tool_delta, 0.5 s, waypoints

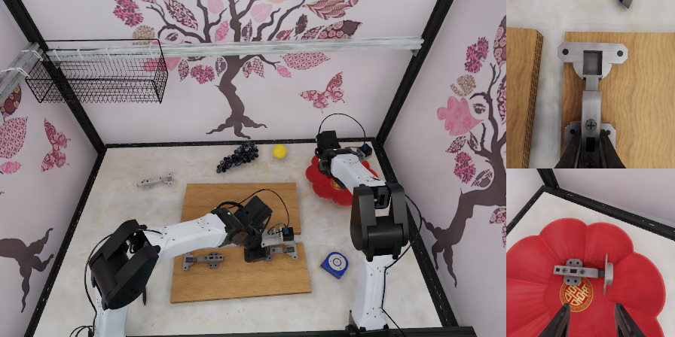R 313 786 614, 57 73 38, 49 7 -87, 42. L 33 834 369, 47 88 8, 7 5 -100, 16. Camera 891, -1 77 63, 100 1 0

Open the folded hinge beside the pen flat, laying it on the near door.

R500512517488505501501 L496503514496503499484
